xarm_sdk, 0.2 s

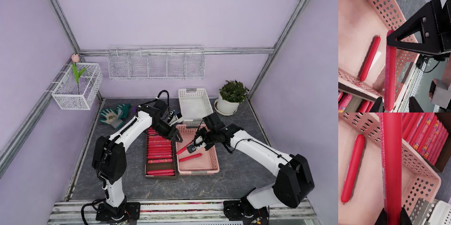R 294 -78 132, 28 47 -84, 72 48 51, 16. L 279 11 180, -23 -72 -66, -55 -46 69, 32. Camera -113 67 870, 64 -1 -77, -2 -100 0
right.set_servo_cartesian([294.2, -77.8, 131.8, 148.7, -11.7, 130.7])
right.set_gripper_position(148)
left.set_servo_cartesian([278.7, 11.2, 180.4, 133.4, -16.9, -32.8])
left.set_gripper_position(288)

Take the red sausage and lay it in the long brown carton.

right.set_servo_cartesian([298.1, -62.4, 160.6, 135.8, -9.0, 138.8])
right.set_gripper_position(86)
left.set_servo_cartesian([273.9, 2.6, 170.9, 129.7, -14.7, -29.3])
left.set_gripper_position(289)
